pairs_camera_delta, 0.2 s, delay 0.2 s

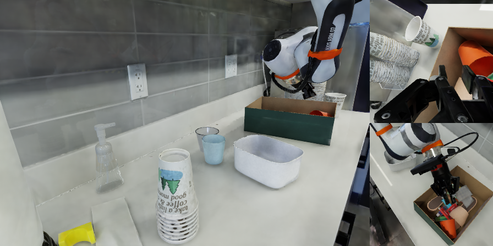R 521 -132 929, 72 28 63, 0 91 -41, 24. Camera 373, -4 -95 -32

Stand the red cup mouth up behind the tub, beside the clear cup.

position x=+0 y=-1 z=+5 rotation rx=+0.5 ry=+0.2 rz=-0.6 grip=+1
